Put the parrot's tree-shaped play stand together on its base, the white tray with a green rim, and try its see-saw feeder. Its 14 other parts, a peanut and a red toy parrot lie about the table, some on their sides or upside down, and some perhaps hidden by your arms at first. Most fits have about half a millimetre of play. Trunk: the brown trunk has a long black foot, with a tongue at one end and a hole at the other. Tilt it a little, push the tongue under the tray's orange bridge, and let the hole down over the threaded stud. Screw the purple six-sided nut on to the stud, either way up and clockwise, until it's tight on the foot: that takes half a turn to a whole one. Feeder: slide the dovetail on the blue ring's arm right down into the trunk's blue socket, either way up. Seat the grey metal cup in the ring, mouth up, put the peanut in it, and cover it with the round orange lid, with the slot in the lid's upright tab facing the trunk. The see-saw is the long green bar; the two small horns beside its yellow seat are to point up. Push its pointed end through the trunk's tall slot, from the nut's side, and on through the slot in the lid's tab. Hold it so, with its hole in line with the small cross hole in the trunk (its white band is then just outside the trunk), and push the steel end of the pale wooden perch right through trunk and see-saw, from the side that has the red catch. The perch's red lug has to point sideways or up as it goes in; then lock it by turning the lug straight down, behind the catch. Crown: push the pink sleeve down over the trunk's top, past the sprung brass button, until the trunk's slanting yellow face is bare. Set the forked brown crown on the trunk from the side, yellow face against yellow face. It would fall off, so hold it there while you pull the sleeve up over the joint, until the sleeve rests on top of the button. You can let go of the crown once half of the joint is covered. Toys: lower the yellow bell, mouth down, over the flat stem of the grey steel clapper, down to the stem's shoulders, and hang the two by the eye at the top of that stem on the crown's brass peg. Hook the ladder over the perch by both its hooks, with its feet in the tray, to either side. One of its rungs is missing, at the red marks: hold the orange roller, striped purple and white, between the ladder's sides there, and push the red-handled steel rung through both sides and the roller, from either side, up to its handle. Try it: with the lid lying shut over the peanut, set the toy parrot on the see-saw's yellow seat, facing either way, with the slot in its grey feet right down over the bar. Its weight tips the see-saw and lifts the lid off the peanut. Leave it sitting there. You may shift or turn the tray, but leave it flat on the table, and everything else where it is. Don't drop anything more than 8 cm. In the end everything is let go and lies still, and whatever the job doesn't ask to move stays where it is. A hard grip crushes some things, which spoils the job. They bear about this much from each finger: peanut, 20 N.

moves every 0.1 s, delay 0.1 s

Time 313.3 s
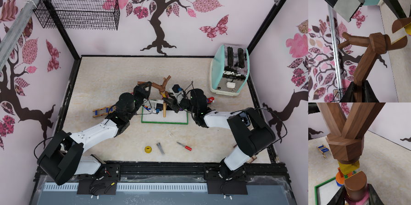C560 R512695374419527552554501584035 L494669375550509586484599499016

L507509500
L507509500
L507508500
L507507500
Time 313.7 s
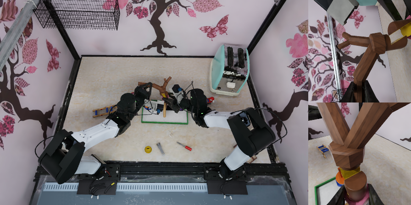C560 R512695374419527552554501584035 L495671375549511586483599497016

L507506500
L506503499
L505502499
L505501499
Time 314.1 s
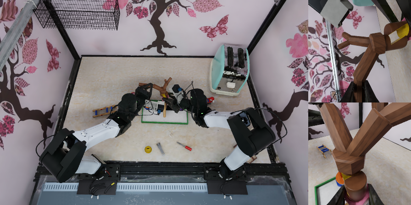C560 R512695374419527552554501584035 L495672375549512586483598496016

L505501499
L504502499
L502502500
hold
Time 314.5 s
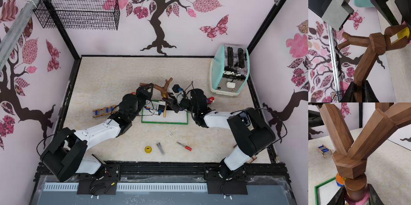C560 R512695374419527552554501584035 L497672375550511586483599497016

hold
hold
L500502500
L500503500
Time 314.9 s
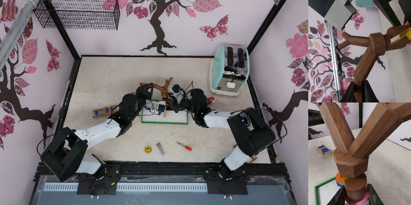C560 R512695374419527552554501584035 L497672375550510586485599497016

L500503500
L500502499
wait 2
L501502499500500500507
L502502500
L503503500
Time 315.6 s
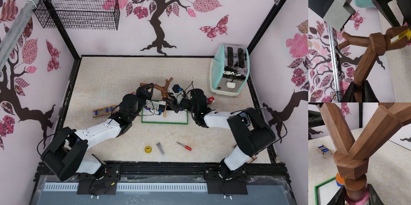C560 R512695374419527552554501584035 L497672375550510586484599497016

L503503500
L503502500
L502501500
L502501500
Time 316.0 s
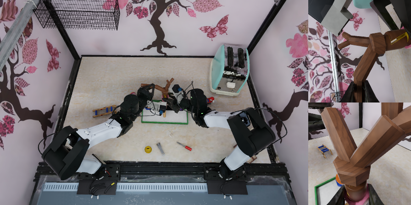C560 R512695374419527552554501584035 L498673375550511586484599497016

L503502500
L502501500
hold
hold
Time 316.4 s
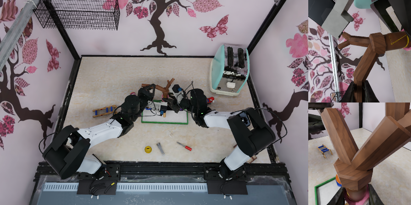C560 R512695374419527552554501584035 L499673374550510586485599497016

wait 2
R499489502503498502500
R497478504507498504500
R495468505510497506500
R493457505514497508500
R493455506514497508500
R493452506514497508500
R493450507514497508500
R493447507515497508500
R493447507515498508500
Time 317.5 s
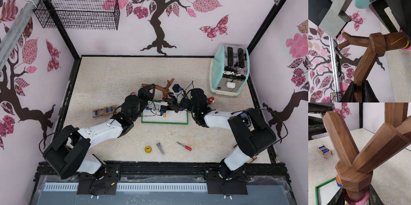C560 R512694374418526551553501584035 L499673374550510586485599497016

R494448507515498508500
R494448507515498508500
R494447508515499508500
R494445507515498508500
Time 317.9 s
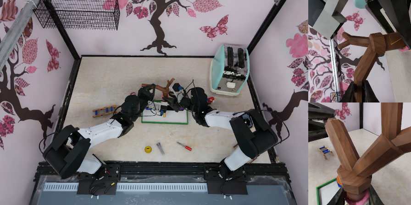C560 R512693374418527551553501585035 L499673374550510586485599497016

R494444507516498508500
R494443508516499508500
R494442507516498509500
R494441508517498509500
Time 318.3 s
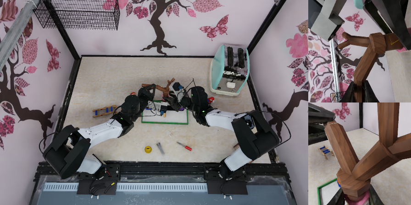C560 R512691374419528551553502585035 L499673374551510586485599498016

R494444508516499508500
R495456506513499507500
R496465505510499505500
R497471504509499504500
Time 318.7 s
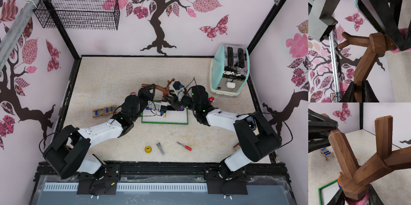C560 R512690374418527551553501585035 L499673374551510586485599498016

R497476504507499504500
R498480503506499503500
R498483503505499503500
R498485502504499502500
R498488501503499502500
R498491501502499501500
R499494501
R499494501
R499494501
R499494501
R499494501
R499494500
R499494500
R499494501
R499494501
R499494500
R499494500 L500501500500501501526
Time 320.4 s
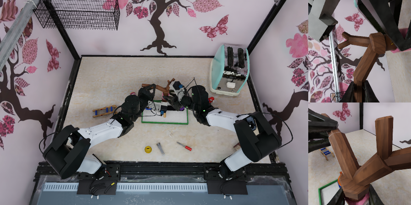C560 R512690374418527551553501585035 L499673374550510586485599497016

R499494501 L500501500500501500526
R499494501 L501499499501501500518
R499494501 L502495499
R499494501 L502495499
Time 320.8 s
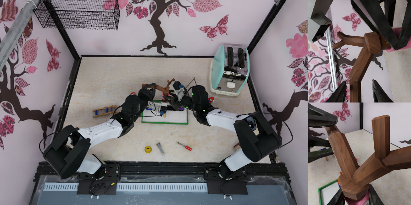C560 R512690374418527551553501585035 L499674374550512586483598496041

R499494501 L502495499
R499494500 L502495499
R499494500 L498494494
R499494501 L494494488501501498500
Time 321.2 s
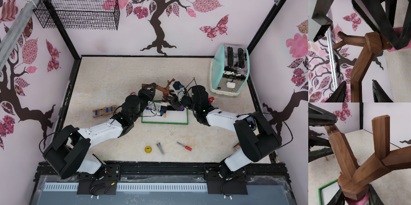C560 R512690374418527551553501585035 L499674374550512586483598496042

R499494501 L487494480498500497500
R499494501 L482492474496500497500
R499494501 L478497476487499497500
R499494501 L477507479478498498500
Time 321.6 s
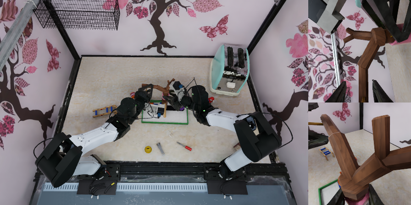C560 R512690374418527551553501585035 L495669370550509586486599498042

R499494501 L476520480470498499500
R499494500 L475526481467497499500
R499490502503499502500 L474526479465496497500
R498485504504499503500 L475526477464496496500
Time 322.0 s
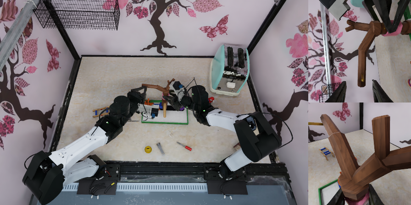C560 R512690374418527551553501585035 L487669365548525584489597478042

R497478505506499504500 L477521476465495493500
R496471505509499506500 L479517476466494491500
R496468505509499506500 L481514476467493489500
R496466505509499506500 L482510478468492487500
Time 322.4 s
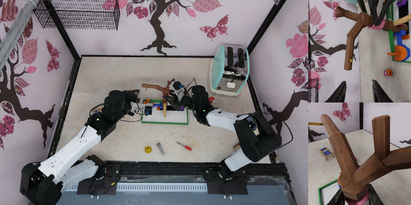C560 R512690374418527551553501585035 L480672361544545577497587451042

R496464506509499506500 L484508480470491484500
R496461506510499506500 L485506481471491483500
R495459506510499506500 L487508482473491482500
R495457506510499506500 L488508484475491482500
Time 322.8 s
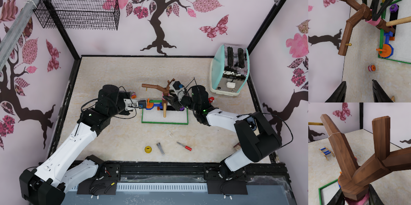C560 R512689373419528551553502585035 L474672359543557569514572432042

R497473504505499503500 L490511484476491483500
R499488502501500501500 L490511484476491484500
R499489502 L495508486481494487500
R499489502 L494509486481493487500
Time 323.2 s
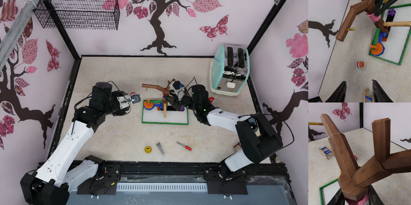C560 R513689373419530550553502585035 L469674357544564562531555422042

R499489502 L492512486480493486500
R499489502 L488515486478490485500
R499489502 L487516486477489485500
R499489503 L490516484478489485500
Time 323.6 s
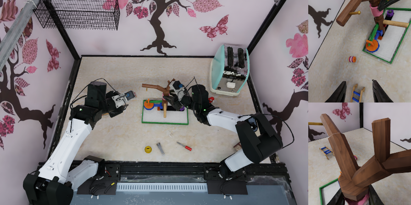C560 R513689373419530550553502585035 L464678356545569556544538418042

R499489502 L492515484480491487500
R499489503 L494514484482492488500
R499489503 L498512485486495491500
R499489503 L499511486487496491500
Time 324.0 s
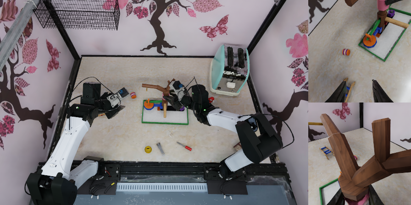C560 R513689373419530550553502585035 L460681354546572551556521420042

R499489502 L500512486487497491500
R499489502 L498514486486496491500
R499489503 L499515485486496492500
R499489503 L499514484486496492500
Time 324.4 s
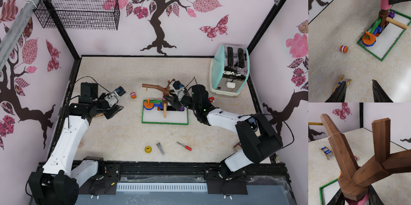C560 R513689373419530550553502585035 L458683354548573549561513422042

R499489503 L500513485488497492500
R499489503 L501511486490498494500
R499489503 L503510487491500495500
R499489503 L504508487492500496500
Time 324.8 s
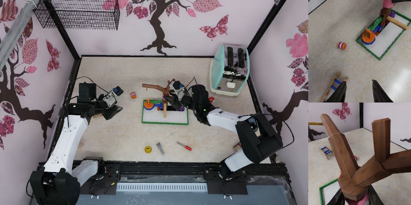C560 R513689373419530550553502585035 L457684353549574547564507423042

R499489502 L504508488493500496500
R499489503 L504507488493500496500
R499489503 L504507488494500496500
R499489503 L503505490495500497500
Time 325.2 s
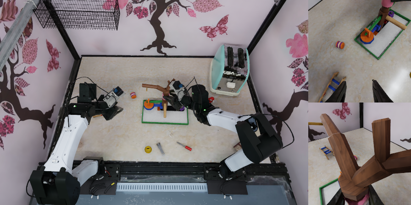C560 R513689373419530550553502585035 L457685352550574545564504423042

R499489502 L502503493496500498500
R499489503 L501500496
R499489503 L500499499
R499489503 L500498500
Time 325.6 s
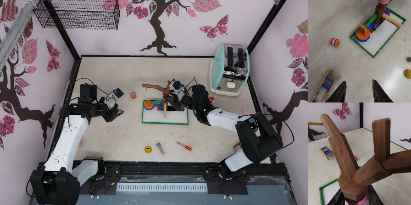C560 R513689373419530550553502585035 L458687350551575541564498423042

R499489502 L500498501
R499489502 L500498501
R499489503 L500498501
R499489503
R499489503 L500498501
R499489503
R499489503 L500499501
R499489502 L500499501
R499489503
R499489503
R499489503
R499489502
R499489502
R499489503 L499499501
R500493501501500501500
R500496500
R501499499500500500500
hold
R502498502501501500500
R502496505502502500500
R502496504
R501496504
R501496504
R502496504
R501498502501501500500
R501499499500500500500
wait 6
R501496502501501500500
R501494505503502501500
R501494505503502501500
R501494505502502501500
R501494505502502501500
R501494505503502501500
R501496503502501500500
R501498500500500500500
R501499500
hold
hold
hold
hold
R500491501504500502500
R499483502508499505500
R498474504511499506500
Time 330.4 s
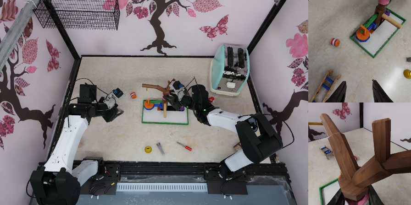C560 R513689373419529550553502585035 L458686350551575541564498423042

R497466505513499508500
R496464505512499507500
R496461506512499507500
R496459506512499507500
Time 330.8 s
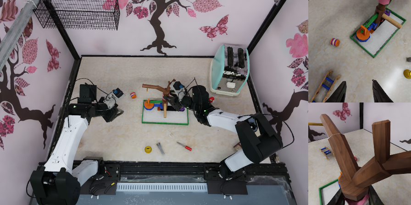C560 R513689373419528551553501585035 L458686350551575541564498423042

R496457506512499507500
R496456506512499507500
R496454506512499507500
R496462505510499506500
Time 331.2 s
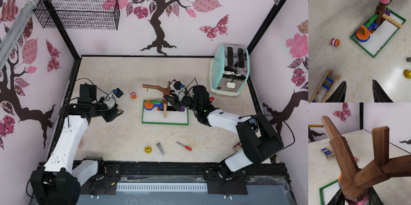C560 R513688373419528551553501585035 L458686350551575541564498423042

R497469505508499504500
R497476504506499504500
R497479503505500503500
R498482503504500502500
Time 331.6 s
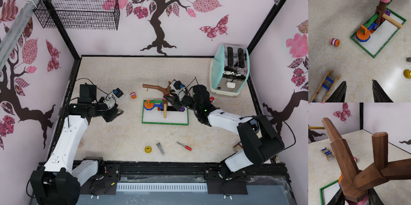C560 R513688373419528551553501585035 L458686350551575541564499423042

R498485503503500502500
R500488503502500501500
R500491503
R500494502500500500500
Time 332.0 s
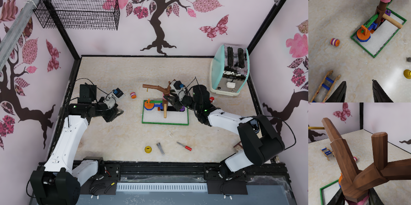C560 R513688372419528551553502585035 L458686350551575541564499423042

R499494502
R499494502
R499494502
R499494502
R499494502
R499494502
R499494502
R500494502
R499487503504500502500
R498480503508500504500
R496470504511499506500
R496461505514499508500
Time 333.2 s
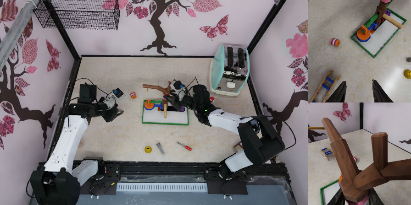C560 R513688372419528551553502585035 L458686350551575541564499423042

R496459506514499508500
R496457506515500508500
R496458506514500507500
R497458507514500507500
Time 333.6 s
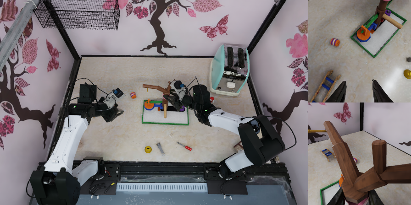C560 R513686372418527551553501585035 L458686350551575541564499423042

R498469506510500505500
R498476505508501504500
R499481504506501503500
R499485503505501502500
R500488503503501501500
R500491502
R501494502502501500500
R501497502501501499500
R501500501500501499500
R501501501499501499500
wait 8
R501500500500500499500
R501499499500500500500
R500494502502500501500
R500489504504501502500
R500490504504501502500
R499490504504501502500
R500490504504501502500
R500490504504501502500
R500492502503500501500
R500495501502500501500
R501498500501500500500
R501499499
hold
hold
hold
hold
hold
hold
R501496502502501501500
R501492505503501501500
R500492505503501501500
R500492504503501501500
R500492504503501501500
R500492504503501501500
R500495502502501501500
R500497500501500500500
R501499500500500500500
hold
hold
hold
hold
hold
hold
R501496503501501500500
R502493506503503501500
R502493506503503501500
R502493506503503501500
R502493506503503501500
R502493506503503501500
R502495504502502500500
R501497502501501500500
R501499500500500500500
hold
hold
hold
hold
R500499500500500500526 L505502498496498498500
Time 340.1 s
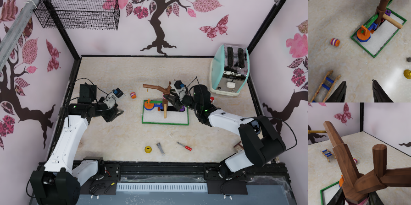C560 R513686372418526551553500585035 L458686350551575541564499423042

R500499500500500500526 L509505495491496497500
R510494498501501499517 L514508492486493496500
R519485499504503499500 L517511489482491495500
R530483495504505497500 L518513486478488495500
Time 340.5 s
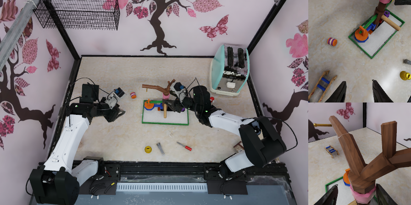C560 R514688369417530547551504586059 L461687349552576539566493425042

R536486495503506494500 L518514485476486495500
R540493494500507489500 L519514485475485497500
R543500492497507485500 L518514485475484498500
R534505494496506486500 L512512487480487499500
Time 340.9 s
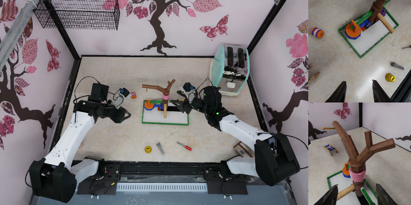C560 R525683365421533551555501584059 L467690345552581528572476435042

R535508493494506485500 L510511487481487500500
R537507494494506483500 L510511487481487501500
R538502496495506484500 L512511487482488501500
R540496495496505484500 L512512487482487502500
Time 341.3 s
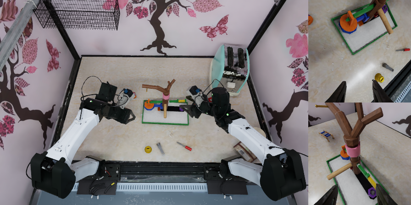C560 R536686360429548551559502581059 L472692342550584520578466447042

R542499493494505483500 L511512486482487503500
R543501491493504483500 L511511487482487503500
R543500487492503483500 L511512487482486504500
R544500483490502484500 L511512487483486505500
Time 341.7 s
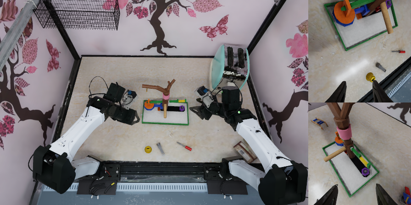C560 R548686356438561549563502578059 L477694340548587513583460460042

R543498481490501485500 L511512486483486506500
R530498487493500488500 L513513485482484507500
R516498492497498492500 L515515484480482508500
R507498498500498494500 L516516482479481510500
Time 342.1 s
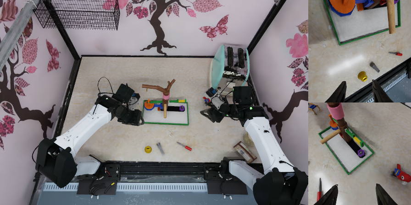C560 R559687350446572543566505575059 L482697336544590506588459475042

R505496503503499495500 L516517481479479512500
R504494507504499496500 L516516481480478514500
R505493509505500496500 L515517480481477515500
R504493509504500496500 L514517481483477516500
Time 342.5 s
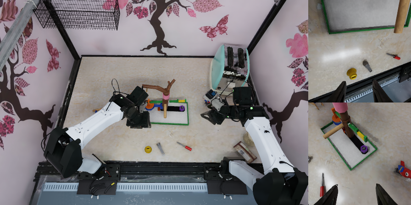C560 R560687348446574540564505577059 L490700332536593496593464495042

R503495507503500497500 L513518480484476518500
R502499505 L512518481485476519500
R501502502 L512519481487476519500
R500502501 L508522481489477519500
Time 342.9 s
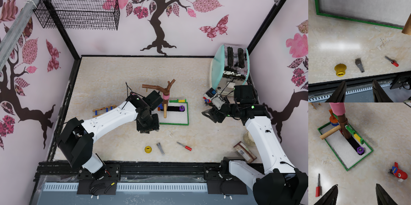C560 R561686350448574543564501577060 L499704327526596490596476516042

L505523482491480518500
L500521485492483516500
L496520489494486514500
L494518490496490512500
